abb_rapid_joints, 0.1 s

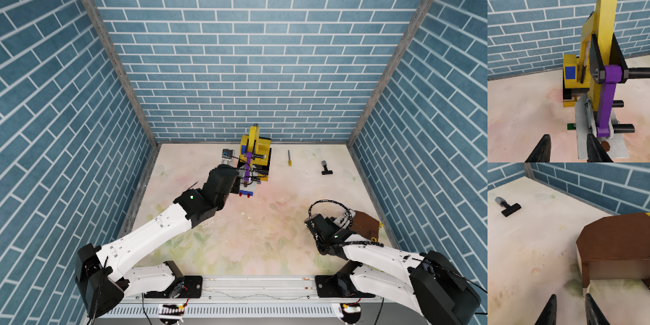R joints 34 61 14 -22 59 69, 216 -333 77, 64 -60 -48, -71 -70 -5, 29. L joints -46 69 60 -21 -32 -15, 316 104 294, 89 -18 -41, -20 -98 -1, 36. Camera -130 62 874, 64 -1 -77, 0 -100 1
T_ROB_R: MoveAbsJ [34.4,60.9,14.4,-21.6,59.1,69.0], vmax, fine, tool0;
T_ROB_R: g_MoveTo 28.9;
T_ROB_L: MoveAbsJ [-46.1,68.6,60.5,-20.7,-31.7,-15.0], vmax, fine, tool0;
T_ROB_L: g_MoveTo 35.6;

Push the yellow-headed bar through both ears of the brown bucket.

T_ROB_R: MoveAbsJ [32.0,61.5,14.0,-24.1,59.8,66.6], vmax, fine, tool0;
T_ROB_R: g_MoveTo 27.8;
T_ROB_L: g_MoveTo 35.7;
